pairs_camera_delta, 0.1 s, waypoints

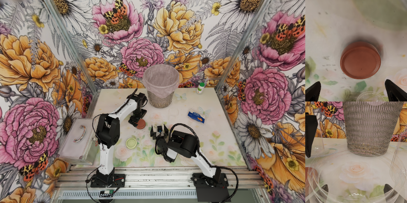R 41 181 945, -11 -76 64, 99 -10 5, 84. L -102 145 950, 1 63 78, 50 -68 54, 95. Camera 909, -1 -62 -78

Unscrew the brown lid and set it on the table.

R: position x=-1 y=+4 z=+3 rotation rx=-0.4 ry=-0.1 rz=-1.6 grip=+12 | L: position x=+0 y=+0 z=+0 rotation rx=-0.3 ry=-0.4 rz=+0.0 grip=+1
